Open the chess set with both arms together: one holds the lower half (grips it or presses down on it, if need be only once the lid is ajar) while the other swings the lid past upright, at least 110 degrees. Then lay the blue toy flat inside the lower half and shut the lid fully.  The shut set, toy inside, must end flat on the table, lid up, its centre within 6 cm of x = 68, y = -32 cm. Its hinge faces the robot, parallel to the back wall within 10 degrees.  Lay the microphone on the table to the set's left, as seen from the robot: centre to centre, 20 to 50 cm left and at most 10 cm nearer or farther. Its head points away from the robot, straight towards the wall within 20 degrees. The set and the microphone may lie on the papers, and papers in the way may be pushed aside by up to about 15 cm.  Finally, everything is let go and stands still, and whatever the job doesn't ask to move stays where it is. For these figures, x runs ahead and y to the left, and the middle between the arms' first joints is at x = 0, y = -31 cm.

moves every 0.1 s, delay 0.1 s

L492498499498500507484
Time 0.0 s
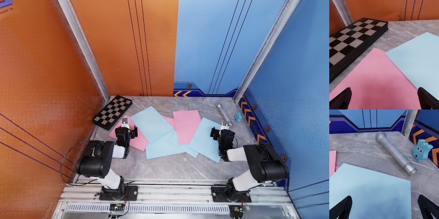C549 R598700379529538588596492472094 L434701384486538591599508512094

L484496498497501515484
L477494497495501521474
L473491497495501525483
L473490497495502527476
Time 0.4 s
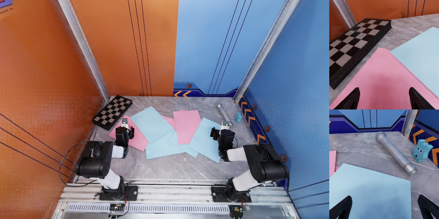C549 R598700379529538588596492472094 L430701384482539591597520511066

L472490498494502528484
L471491497493501528482
L471490497493501528490
R502487507499499500500 L471488498493501528491
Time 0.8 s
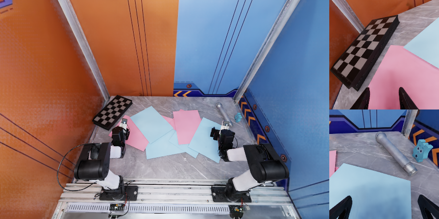C549 R598700379529538588596492472094 L422700383475538589590543507040

R505474514497499500500 L471488499492501528500
R503473514 L479488500495500521500
R508475523494495499490 L479487501495500520500
R511490527485492497490 L478486501495500521500
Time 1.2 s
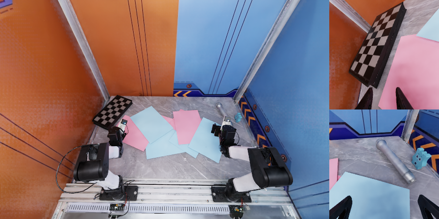C549 R599693383528538588596493472092 L416700382468538587578563501034

R510498524483492497494 L479486502496500518500
R507500527481490497492 L478485502495500519500
R507508526477488498493 L477486502494500520500
R507510522479490498500 L479487502495499518500
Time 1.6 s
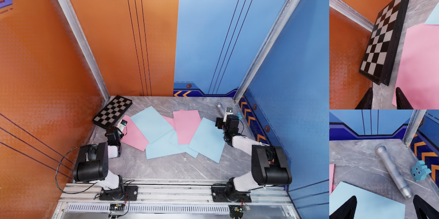C549 R603687393525547585597488479079 L410699381463538585566575496034

R509508524480489500500 L478487501494499519500
R507510525478487501500 L477488501493500520500
R507509522481488501500 L479489501494499517500
R508509524481488502500 L478490501493499518500
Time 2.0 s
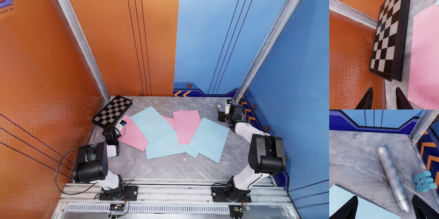C549 R608687404518560578598484489077 L405697381457536583553584490034

R507511523479487504500 L477491501492499519500
R506511521482489504500 L478492501493499516500
R507512521482488506500 L477492501492499517500
R506516519480487507500 L477490502491499518500
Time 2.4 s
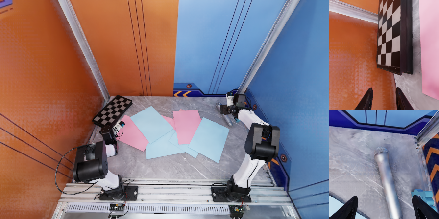C549 R613686415510571570599486500077 L400696380452536580539590483034

R505514519483489507500 L479491502492499516500
R505517515483490508500 L479493502492499516500
R502519508483490508500 L480496501492499516500
R502517511485490508500 L480496501493499515500
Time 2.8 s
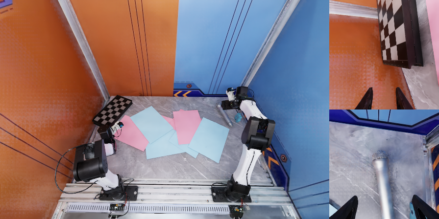C549 R617688425501579561599491510077 L395696380448535578526593475034

R500517504487492507500 L482493503495499513500
R497521496488494506500 L485494506499499509500
R494522492490496505500 L487497508501499507500
R494521493493497504500 L489500508502499505500
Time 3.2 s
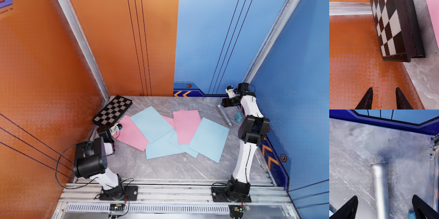C549 R619691430495584554599496516077 L391698380445535576516594468034

R495519496495497503500 L490499507502499504500
R496516498497498503500 L490496508503499503500
R496518499497498503500 L491495508504499503500
R496520500497498503500 L491496509504499503500
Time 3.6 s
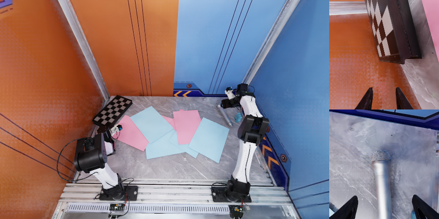C549 R618694429493585552599498517077 L390701380444535575515593467034

R496521500497498502500 L492497508503499502500
R496519499497498502500 L492494507503499502500
R496516498497498502500 L493491506503499502500
R497513499498498502500 L494491505503499502500
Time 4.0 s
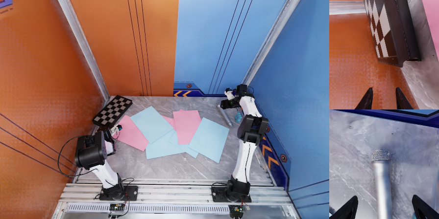C549 R618696429493586551599498517077 L389702381444535575514593467034

R497512499498498502500 L495492504503499502500
R496512498498498502500 L495493504503499502500
R496513498497498502500 L495493504502499501500
R497512498497498502500 L495495503
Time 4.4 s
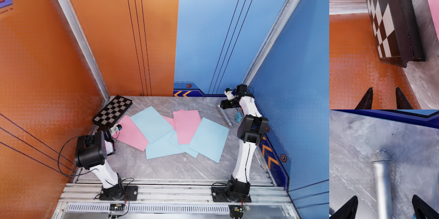C549 R618696430492585551598498517077 L389701382443533575513594469034

R498508498 L497496502
R498501499
R499495499
R500494500
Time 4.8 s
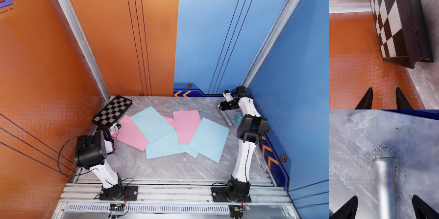C549 R617700429490587549598501519077 L388700383443532576513595470034

R500494500
R501494501
R501494501
R501494502
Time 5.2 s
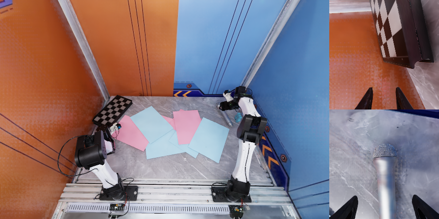C549 R617700429490587548598501519077 L388700383443532576513595470034

R501496501
R501496501
hold
hold
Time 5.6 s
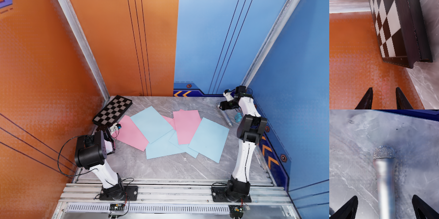C549 R617700429490587549598501519077 L388700383443532575513594470034

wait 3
L498509501500498501500
L495519502500495502500
L493527503500493503500
L491527504501492503500
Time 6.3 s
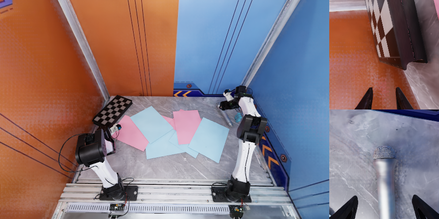C549 R617699429490587549598501519077 L387705382441534573514594468034

R500510504500499500500 L495510511504494503500
R500521508500497500500 L497496517506495503500
R499531511500496500495 L500490520506497503500
R499542514500495500495 L501493519504497501500
